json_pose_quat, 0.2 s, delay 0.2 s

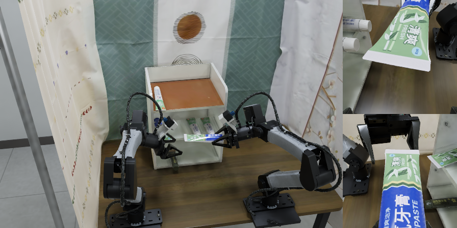R 154 -67 242, 11 96 -27, 99 -13 -5, 37. L 159 87 226, 9 -90 -43, -99 -13 6, 88. Camera -862 248 1061, 83 -12 -55, -15 -99 -1
{"right": {"position": [0.154, -0.067, 0.242], "rotation": [0.414, -0.608, -0.514, -0.441], "gripper": 0.037}, "left": {"position": [0.159, 0.087, 0.226], "rotation": [0.371, 0.646, -0.547, 0.382], "gripper": 0.088}}

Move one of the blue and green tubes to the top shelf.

{"right": {"position": [0.170, -0.085, 0.301], "rotation": [0.344, -0.684, -0.428, -0.480], "gripper": 0.000}, "left": {"position": [0.201, 0.093, 0.247], "rotation": [0.286, 0.739, -0.447, 0.414]}}
